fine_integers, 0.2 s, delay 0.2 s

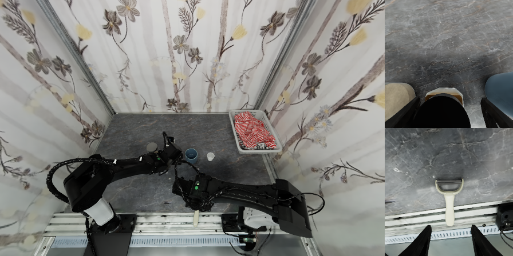R 68 -93 91, -1 -1 -100, -17 -99 1, 55. L 335 55 66, 65 -7 -76, -11 -99 0, 88. Camera -58 -59 804, 63 -1 -77, -1 -100 1
6845,-9255,9090,31183,-2667,-101,5504,33516,5452,6632,29057,-1648,10843,8777

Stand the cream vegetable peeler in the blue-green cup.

7151,-8183,4265,31711,-2817,40,5484,32767,5182,11880,28418,-1601,11463,8814
